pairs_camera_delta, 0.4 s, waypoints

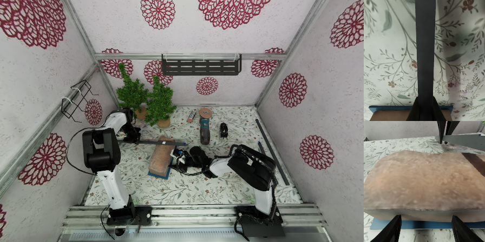R -53 229 772, -89 8 44, 24 -76 61, 69. L -278 133 837, 12 66 74, 24 -75 62, 14. Camera 795, 0 -63 -77

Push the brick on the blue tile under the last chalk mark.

R: position x=-18 y=+1 z=+2 rotation rx=-0.5 ry=-0.2 rz=+0.2 grip=+1 | L: position x=+0 y=+0 z=+0 rotation rx=-0.3 ry=-0.4 rz=+0.2 grip=-14
